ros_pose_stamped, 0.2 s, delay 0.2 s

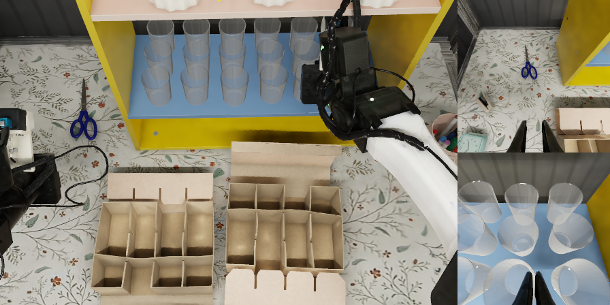R 498 -182 220, 78 1 -63, 2 -100 1, 4. L 332 296 204, 78 -1 -63, -1 -100 0, 15. Camera 2 -8 869, 46 0 -89, -1 -100 0
right_pose: {position: {x: 0.4979, y: -0.1821, z: 0.2205}, orientation: {x: -0.902, y: -0.011, z: -0.432, w: 0.000}}
right_gripper: {position: 0.0044}
left_pose: {position: {x: 0.3320, y: 0.2957, z: 0.2038}, orientation: {x: 0.902, y: -0.004, z: 0.431, w: 0.002}}
left_gripper: {position: 0.0148}

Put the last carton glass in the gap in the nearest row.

right_gripper: {position: 0.0194}
left_pose: {position: {x: 0.3321, y: 0.2957, z: 0.2041}, orientation: {x: 0.902, y: -0.004, z: 0.431, w: 0.002}}
left_gripper: {position: 0.0140}
